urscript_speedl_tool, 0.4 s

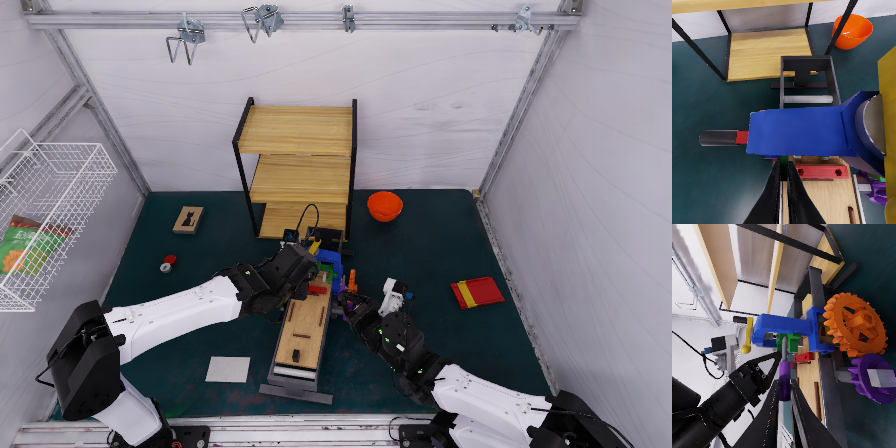R 21 703 394, -59 16 79, 25 97 -2, 13. L -102 719 464, 10 71 69, 99 2 -16, 8. Camera 873, 0 75 66, 100 0 0

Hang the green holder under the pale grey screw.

speedl(in_tool([0.000, 0.000, 0.000, 0.00, 0.00, 0.00]), a=5) # right
rq_move(255) # right
speedl(in_tool([-0.001, 0.001, 0.001, 0.00, 0.00, 0.00]), a=5) # left
rq_move(255) # left
